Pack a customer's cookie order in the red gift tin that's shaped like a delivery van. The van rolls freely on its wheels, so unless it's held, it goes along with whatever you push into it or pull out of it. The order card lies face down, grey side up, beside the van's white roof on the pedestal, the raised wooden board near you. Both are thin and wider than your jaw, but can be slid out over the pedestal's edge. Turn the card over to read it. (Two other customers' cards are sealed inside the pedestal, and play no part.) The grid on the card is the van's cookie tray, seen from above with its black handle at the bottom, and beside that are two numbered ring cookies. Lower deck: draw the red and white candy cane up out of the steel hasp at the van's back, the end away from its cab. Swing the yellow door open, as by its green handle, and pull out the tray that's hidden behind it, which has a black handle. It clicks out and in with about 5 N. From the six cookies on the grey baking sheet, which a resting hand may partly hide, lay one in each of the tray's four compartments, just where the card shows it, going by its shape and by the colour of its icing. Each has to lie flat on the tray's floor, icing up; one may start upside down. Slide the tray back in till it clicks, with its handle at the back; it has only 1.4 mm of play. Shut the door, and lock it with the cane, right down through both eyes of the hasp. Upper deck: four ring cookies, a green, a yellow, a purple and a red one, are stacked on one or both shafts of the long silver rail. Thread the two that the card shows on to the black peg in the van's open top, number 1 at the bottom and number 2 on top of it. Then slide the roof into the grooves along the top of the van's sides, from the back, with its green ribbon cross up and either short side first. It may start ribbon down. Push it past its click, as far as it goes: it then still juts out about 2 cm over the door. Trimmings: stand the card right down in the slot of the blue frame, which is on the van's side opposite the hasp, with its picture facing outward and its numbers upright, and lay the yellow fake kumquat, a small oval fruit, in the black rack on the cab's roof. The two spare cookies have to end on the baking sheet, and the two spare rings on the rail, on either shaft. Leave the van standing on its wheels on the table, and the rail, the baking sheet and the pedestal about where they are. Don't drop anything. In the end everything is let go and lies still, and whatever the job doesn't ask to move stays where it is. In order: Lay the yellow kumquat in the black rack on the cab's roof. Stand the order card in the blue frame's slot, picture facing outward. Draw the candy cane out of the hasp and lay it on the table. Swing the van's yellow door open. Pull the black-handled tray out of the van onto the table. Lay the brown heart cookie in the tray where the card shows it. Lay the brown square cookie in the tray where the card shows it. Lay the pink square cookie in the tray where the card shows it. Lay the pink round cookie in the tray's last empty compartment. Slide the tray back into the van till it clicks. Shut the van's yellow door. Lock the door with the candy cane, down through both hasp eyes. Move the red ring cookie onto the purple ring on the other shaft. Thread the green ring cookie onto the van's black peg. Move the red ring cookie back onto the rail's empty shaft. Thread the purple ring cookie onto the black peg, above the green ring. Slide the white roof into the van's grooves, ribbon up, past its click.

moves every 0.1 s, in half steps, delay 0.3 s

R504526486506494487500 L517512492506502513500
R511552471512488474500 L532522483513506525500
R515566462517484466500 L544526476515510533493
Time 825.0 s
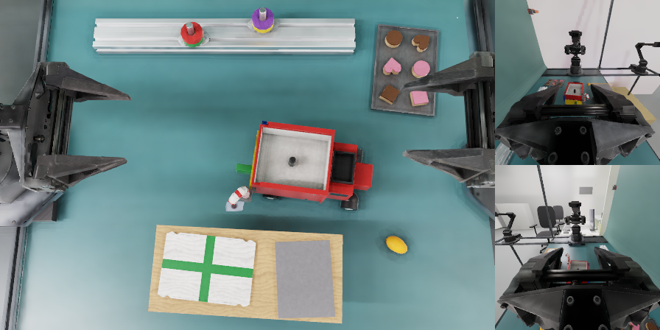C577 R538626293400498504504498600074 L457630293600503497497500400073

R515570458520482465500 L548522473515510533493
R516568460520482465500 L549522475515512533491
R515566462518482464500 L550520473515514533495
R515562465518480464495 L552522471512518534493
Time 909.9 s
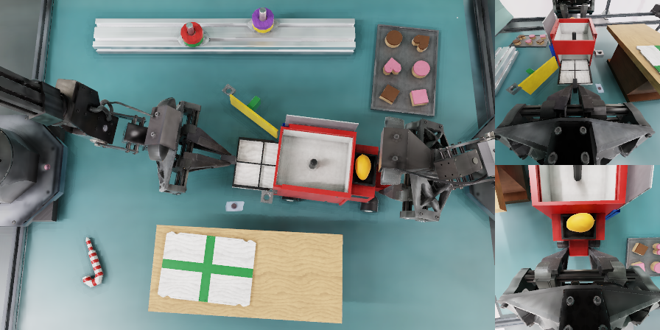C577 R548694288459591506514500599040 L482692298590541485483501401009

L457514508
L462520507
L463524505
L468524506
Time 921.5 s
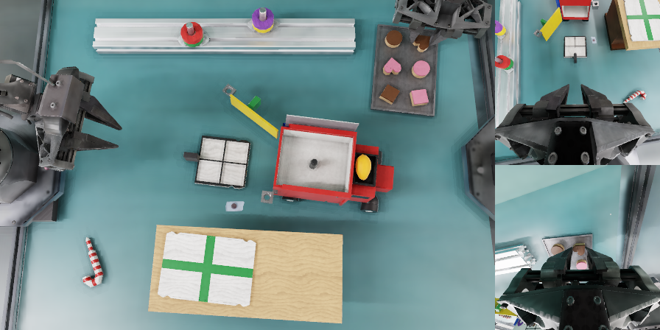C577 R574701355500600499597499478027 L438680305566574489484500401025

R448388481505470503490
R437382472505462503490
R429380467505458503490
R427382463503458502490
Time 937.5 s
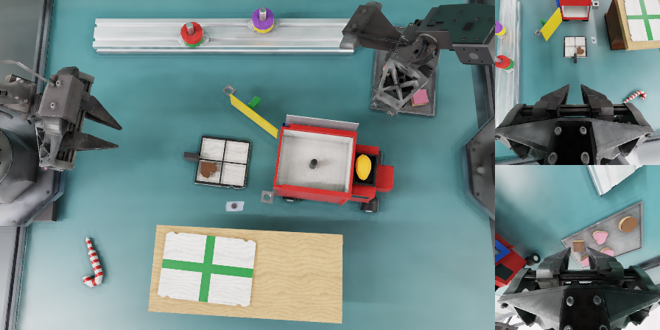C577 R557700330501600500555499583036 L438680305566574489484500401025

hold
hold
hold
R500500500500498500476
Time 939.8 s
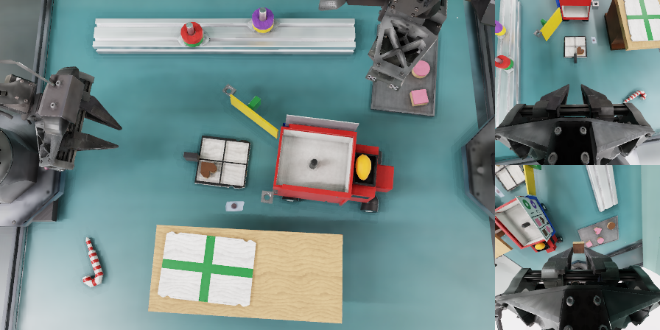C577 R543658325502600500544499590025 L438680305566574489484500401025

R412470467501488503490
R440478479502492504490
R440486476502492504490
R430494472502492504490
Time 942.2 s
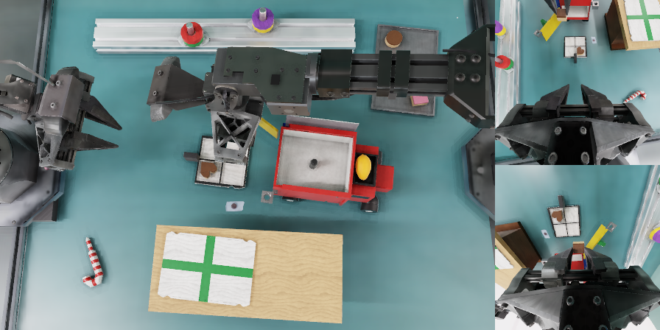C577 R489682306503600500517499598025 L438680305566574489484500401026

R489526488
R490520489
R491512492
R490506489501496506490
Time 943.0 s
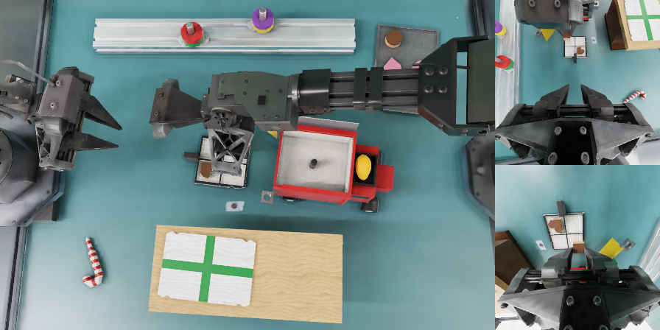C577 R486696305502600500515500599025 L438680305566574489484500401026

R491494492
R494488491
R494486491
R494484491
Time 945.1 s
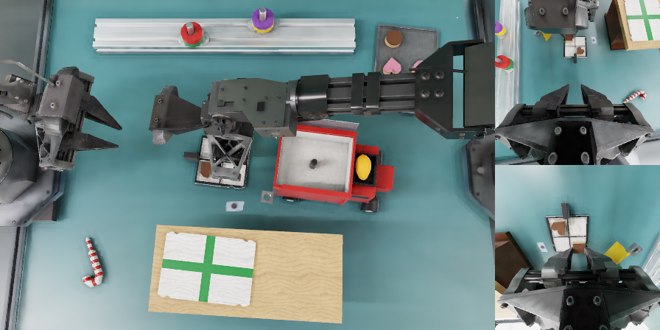C577 R485698303500600500514500599025 L438680305566574489484500401026

R507524500
R507522500
R508522498
R507520500
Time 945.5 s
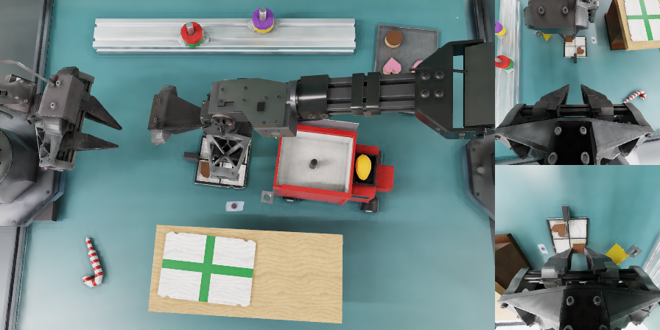C577 R484698303498600500514500599025 L438680305566574489484500401026

R509520501
R510522499
R507520500
R507516500
R504510500
R503506499
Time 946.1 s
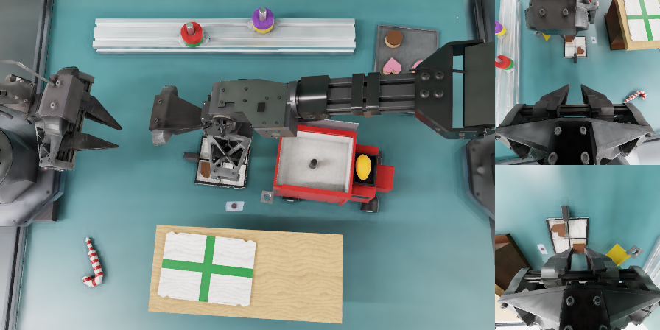C577 R485699303499600500514500599025 L438680305566574489484500401026

R502504501
hold
hold
hold
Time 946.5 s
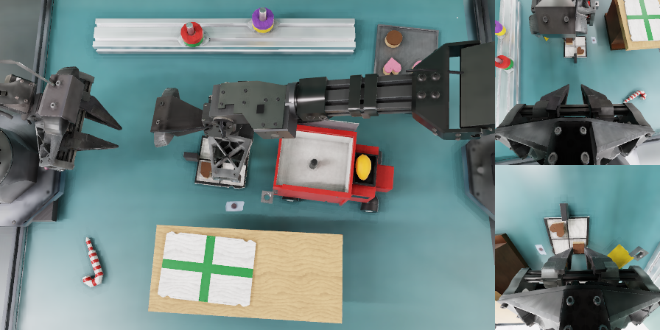C577 R485700303500600500514500599025 L438680305566574489484500401026

R500500500500498500514
R500500500500498500509
R500500500500498500506
hold
hold
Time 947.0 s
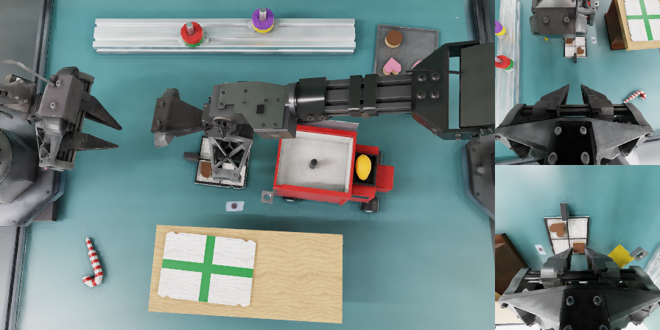C577 R485700303500600500513500599031 L438680305566574489484500401026

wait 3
R500474500
R500448500501502498500
R510416504502508501500
R512390508501514506500
R525368513503524507500
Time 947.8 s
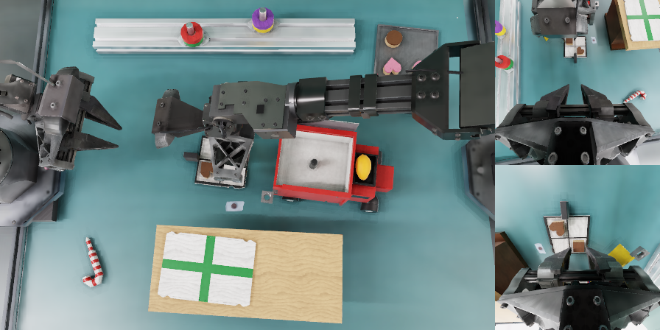C577 R487700303503600499512500599034 L438680305566574489484500401026

R540362519501530506500
R557364527502536504500
R564368529502538504500
R580386534502538504500
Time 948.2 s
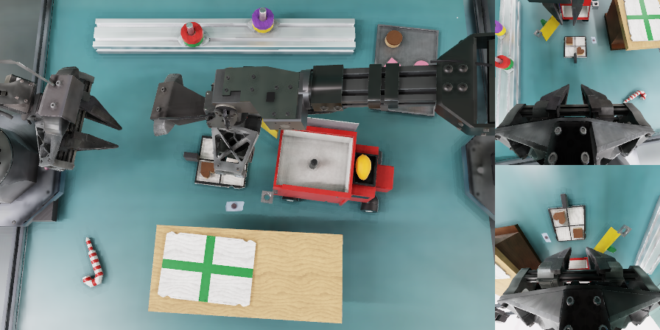C577 R491683303503600500523500597034 L438680305566574489484500401026

R592398535503540502500
R592426535502536501500
R588450533502532501500
R585466530502530501500
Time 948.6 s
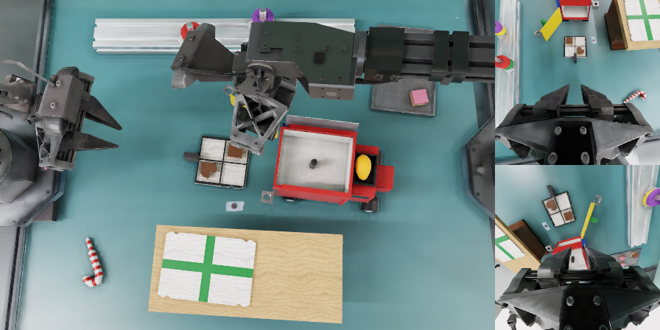C577 R502666307503600500542499591034 L438680305566574489484500401026

R554478523502520501500
R554486523502520501500
R565490525502524501500
R579490529502528501500
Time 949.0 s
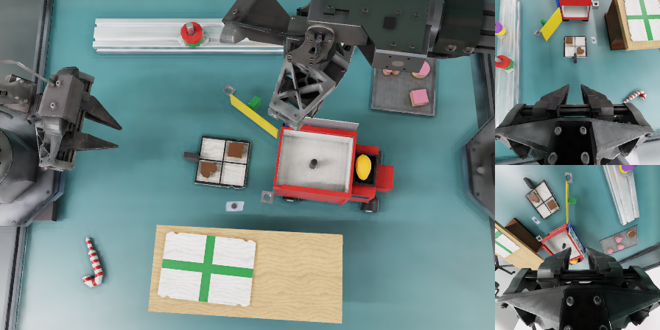C577 R517658312504600499557498582034 L438680305566574489484500401026

R554492523502522501500
R555496521502522501500
R564500522502526504500
R577500528502530504500
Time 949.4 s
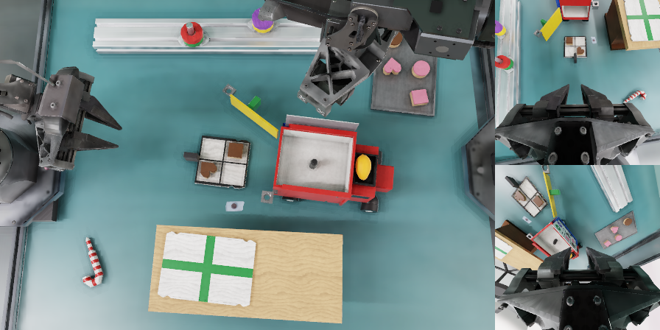C577 R528657315504600499567498574034 L438680305566574489484500401026

R579508532502534504504
R578518531502534504500
R569522525502530504500
R563534524502530504500
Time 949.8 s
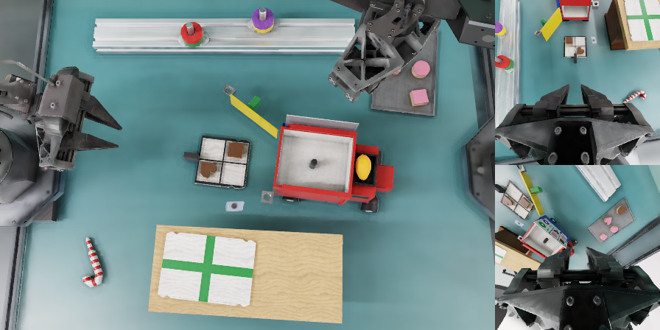C577 R539657318503600499577498564035 L438680305566574490484500401026

R563546521502532504500
R560550521502532504500
R554558520501530503500
R548568518500526500500
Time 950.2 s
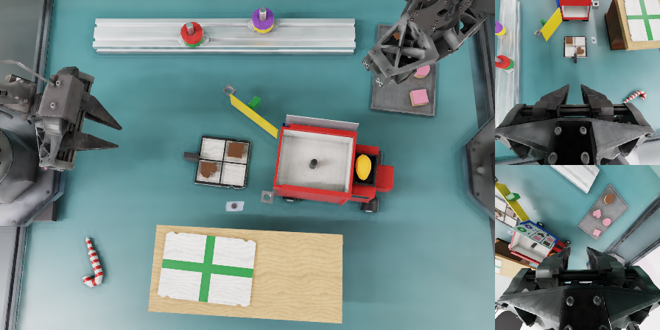C577 R551662322500600500587500549037 L438680305566574490484500401026

R546574517500526500500
R531550510500518500500
R529550511498518499500
R531562510498520496500
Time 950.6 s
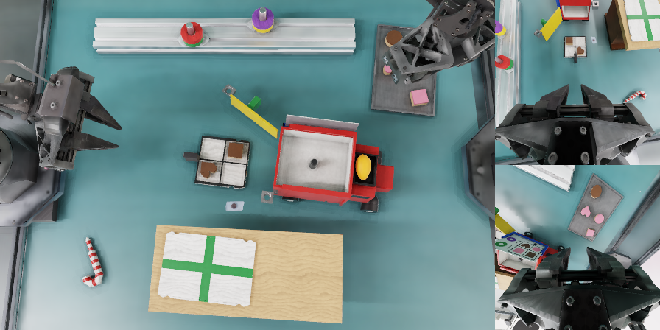C577 R561673325498600501595501532037 L438680305566574490484500401026

R535572513498524496500
R527558510498518496500
R520552506498512496500
R517548504498510496500
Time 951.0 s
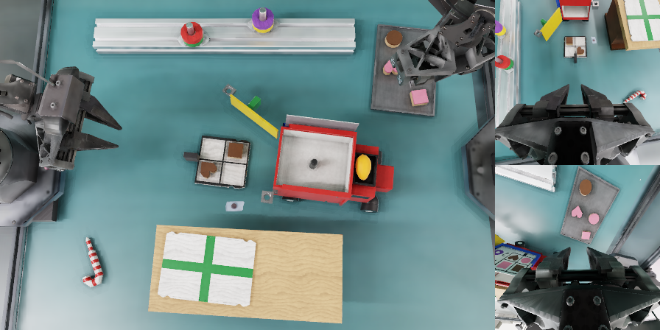C577 R566682327498600501598502522037 L438680305566574490484500401026

R515548502496508495500
R512542503498508496500
R511536502498506496500
R509530501498506496500
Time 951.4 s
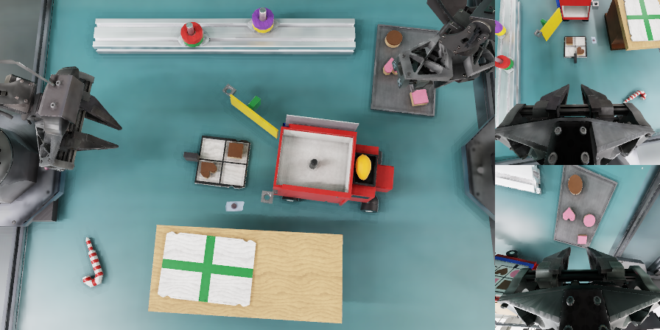C577 R568689328498600501599501517037 L438680305566574490484500401026

R509528501498504496500
R511526502498506496500
R511526502498506496500
R512526500496504495500
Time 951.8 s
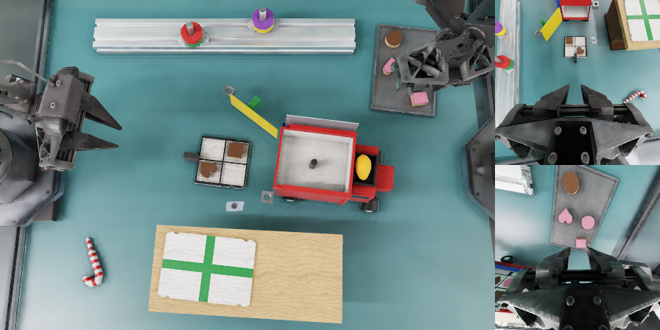C577 R569694328499600501599501515037 L438680305566574490484500401026

R509520501
R508514498
R507510497
R507508500
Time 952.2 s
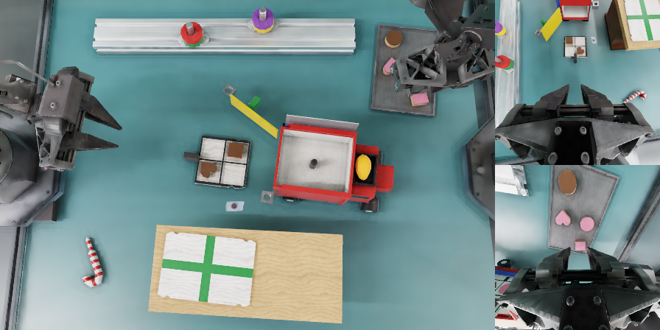C577 R570696328499600500599501513037 L438680305566574490484500401026

R507508500
R507508500
R506508499
R504504498
R503502499
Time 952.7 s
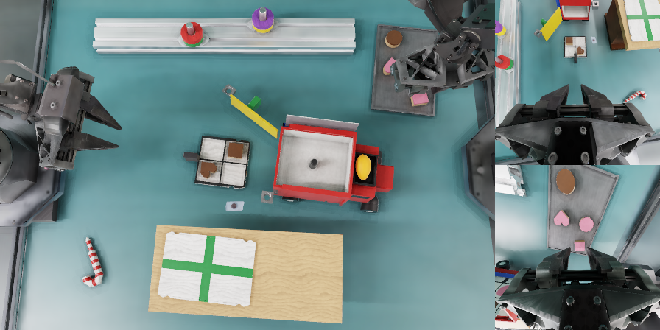C577 R570697328500600500599500513037 L438680305566574490484500401026

R500500500
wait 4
R499506497
R500512496502502501500
R502514494
R499514494
R499516494
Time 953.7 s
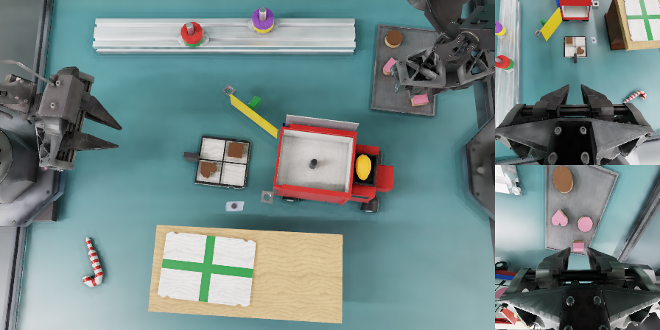C577 R571698328501600499599499512037 L438680305566574489484500401026

R498516496
R498510496
R498504496
R499502497
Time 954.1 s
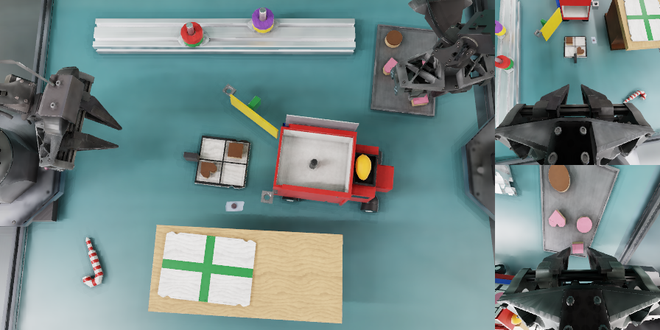C577 R571701328500600500599500511037 L438680305566574489484500401026

R498502496
R498502496
R498500496
hold
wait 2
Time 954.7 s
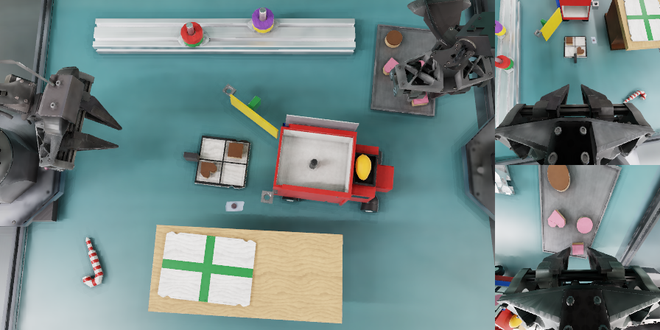C577 R571701328500600500599500511037 L438680305566574489484500401026

hold
hold
R500500500500502500475
R500500500500502500475
R500500500500500500485
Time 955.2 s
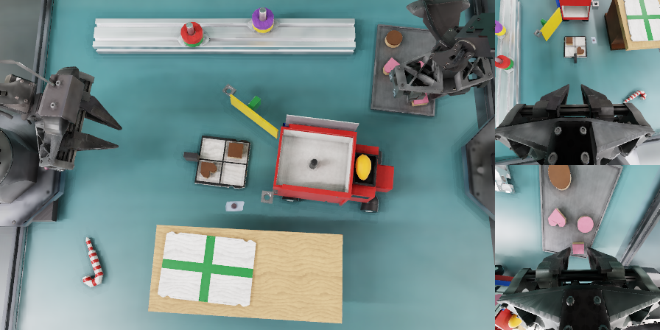C577 R571701327500600500599500511037 L438680305566574489484500401026

R500500500500500500488
R500500500500500500488
R500500500500500500488
R500472500
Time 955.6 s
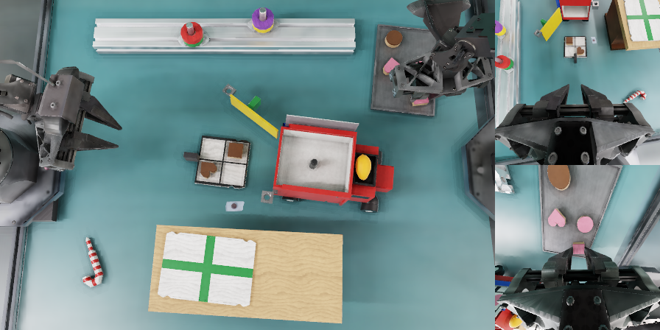C577 R571701327500600500599500511025 L438680305566574489484500401026

R498444499
R484414499502492504490
R471398501504486505490
R458384495505478508490
R450374489505472508490
R442366487504470505490
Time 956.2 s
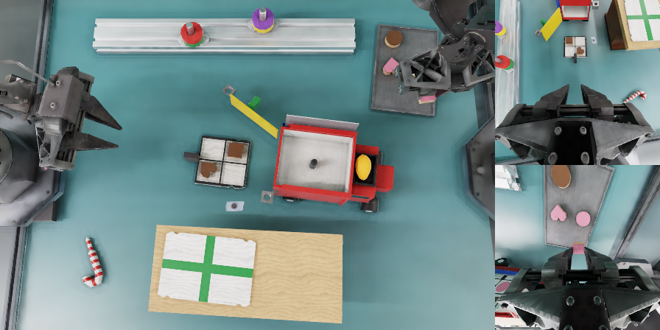C577 R570690326501600499599499514025 L438680305566574489484500401026

R441366484503470502490
R430372479500466500490
R422378477501462498490
R408398470499458497490
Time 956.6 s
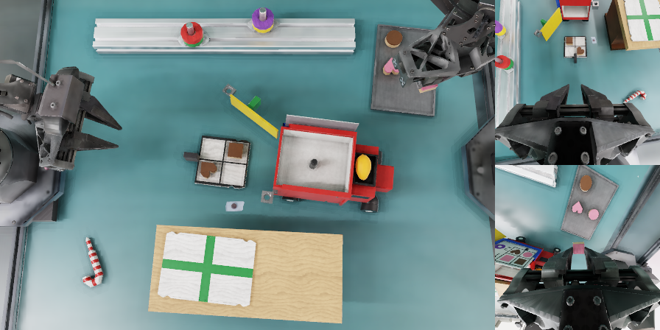C577 R562670323500600500595500530025 L438680305566574489484500401026

R399414464499456494490
R401440465498460496490
R409460468499466497490
R414470471500470500490
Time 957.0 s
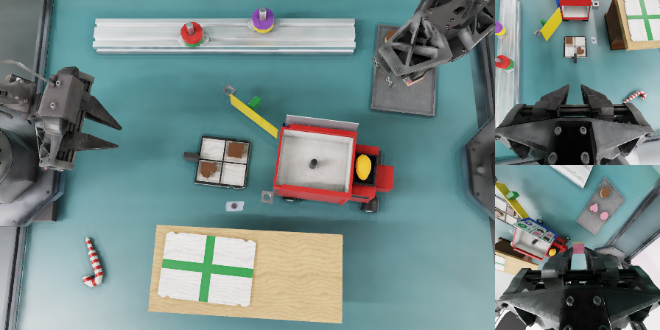C577 R550654318502600499587498550025 L438680305566574489484500401026

R441478481501480503490
R441484481501480503490
R430486479501480503490
R417486473501476503490
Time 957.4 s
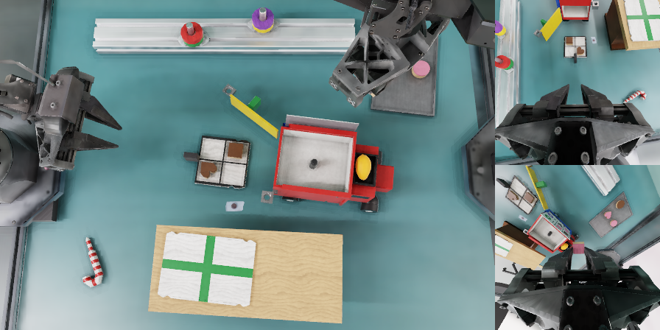C577 R536649312506600499575496567025 L438680305566574489484500401026

R438486477501480506490
R439492480501480506490
R431496478501480506490
R420500473501478506490
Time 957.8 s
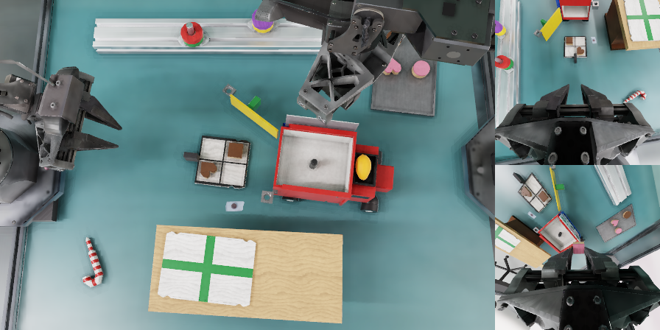C577 R525649308507600499566496575025 L438680305566574489484500401026

R438496477500482507490
R444504481500482507490
R436514481500480507490
R427524477500478507490
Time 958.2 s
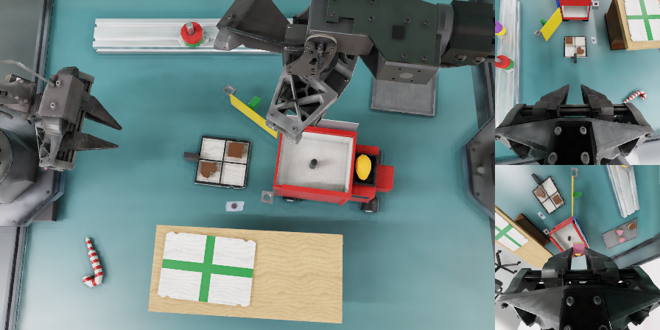C577 R513651303506600500555496583025 L438680305566574489484500401026

R445512479500482507490
R451518483500484507490
R449530487500482507490
R443544485500480507490
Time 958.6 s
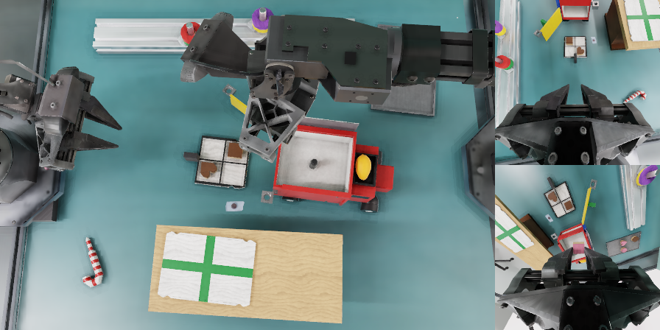C577 R504657300506600501545497589025 L438680305566574489484500401026

R458526488500484507490
R463530491498486506490
R460538491497484508490
R457552489497482508490
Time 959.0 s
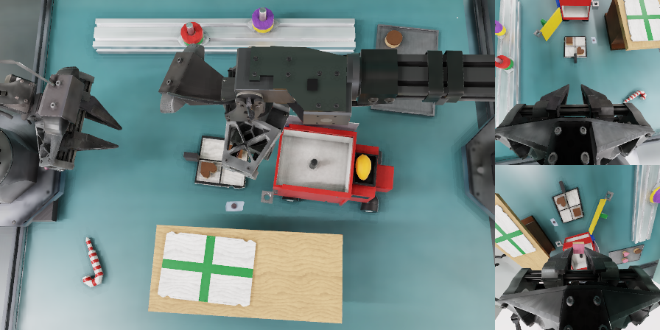C577 R497666297506600501536497593025 L438680305566574489484500401026

R466532490500486507490
R466532490500486507490
R463540491499484509490
R459548490499484509490
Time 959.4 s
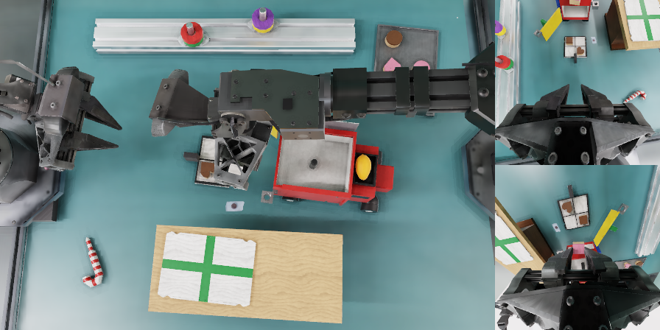C577 R492677295505600500527498596025 L438680305566574489484500401026

R467532493499488509490
R473524494499492509490
R476518497499494509490
R479518499500494507490
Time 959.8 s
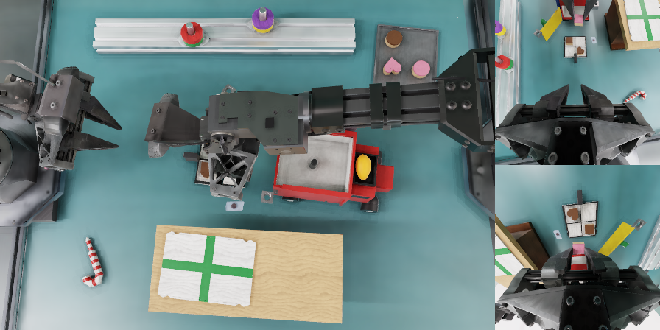C577 R488688294505600501519499598025 L438680305566574489484500401026

R483512496498494506490
R487508499498496506490
R488506500
R490502501
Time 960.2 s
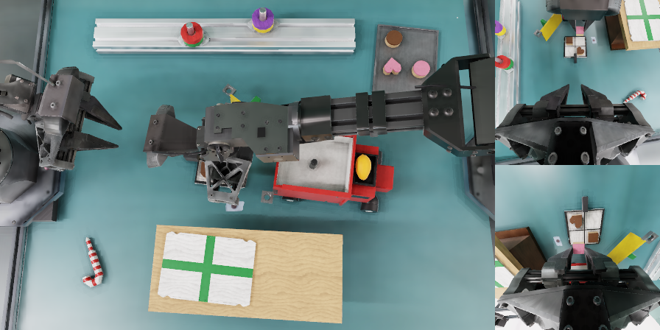C577 R486693293503600501516499599025 L438680305566574489484500401026

R491502499
R491502499500496504490
R491502499
R492494497
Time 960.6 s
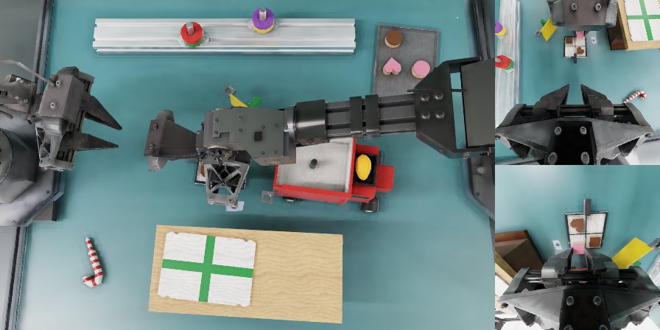C577 R485697293502600500515499599025 L438680305566574489484500401026

R493490500
R494486498
R493484500
R493484500
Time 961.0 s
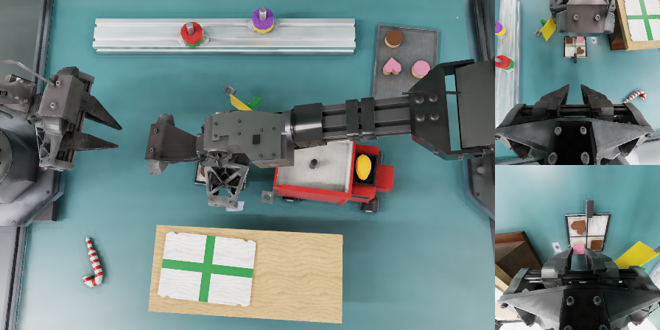C577 R485699293502600501514499599025 L438680305566574489484500401026

R493482500
R493484500
R494486501
R494486501
R494486501
R494486501
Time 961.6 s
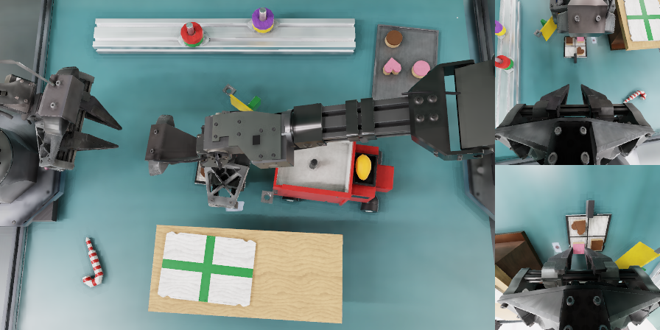C577 R485699292502600500513499599025 L438680305566574489484500401026

R496486502
R496490502
R497494501
hold
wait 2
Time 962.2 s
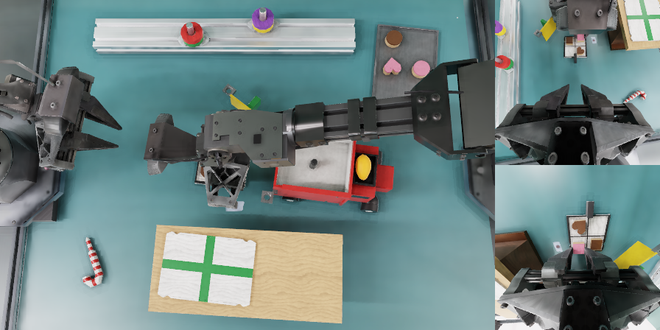C577 R484698292501600500513500599025 L438680305566574489484500401026

hold
R498504499
R498510499
R497512501
R500518500
R503524499
R504526500
R507524500
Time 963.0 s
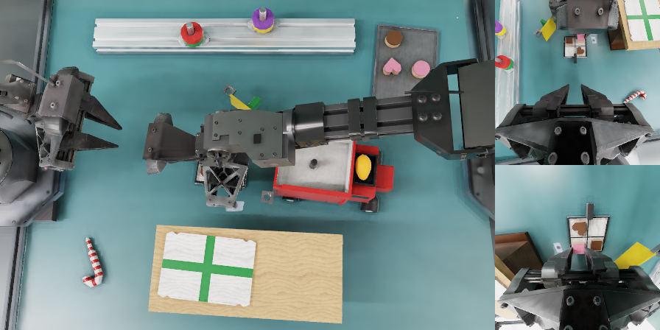C577 R483698292500600500513500599025 L438680305566574489484500401026

R510524499
R510524499
R510524499
R510524499
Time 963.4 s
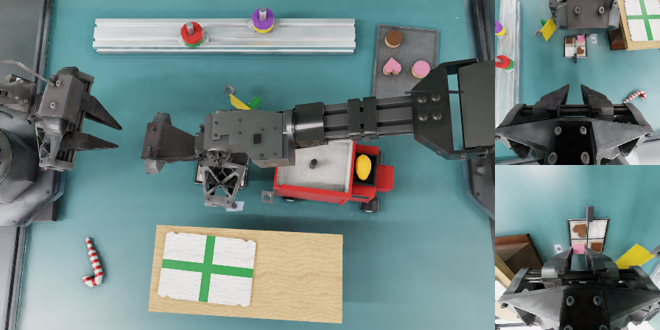C577 R482697292498600500513500599025 L438680305566574489484500401026

R510524499
R509518501
R506512502
R504508500
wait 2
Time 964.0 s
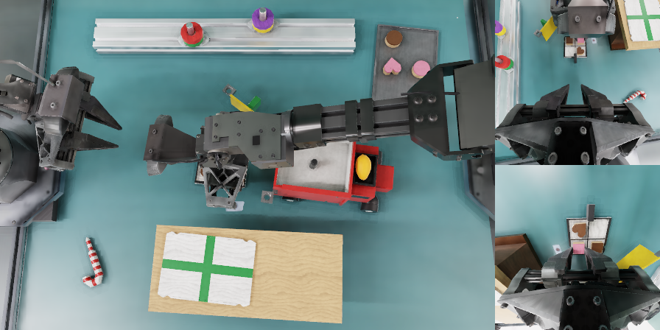C577 R483700292500600500513500599025 L438680305566574489484500401026

hold
hold
R499498502500500500514
R500498500500500500509
R499498502500500500505
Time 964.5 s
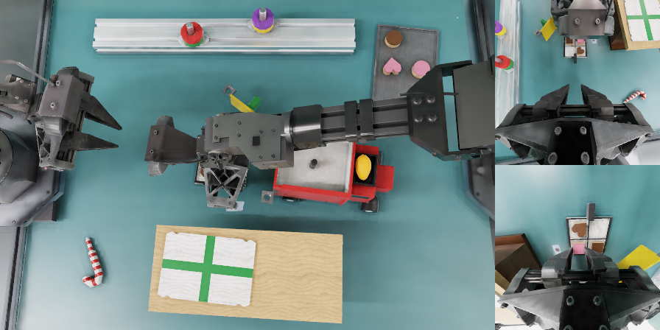C577 R484700292500600500513500599025 L438680305566574489484500401026

hold
hold
hold
hold
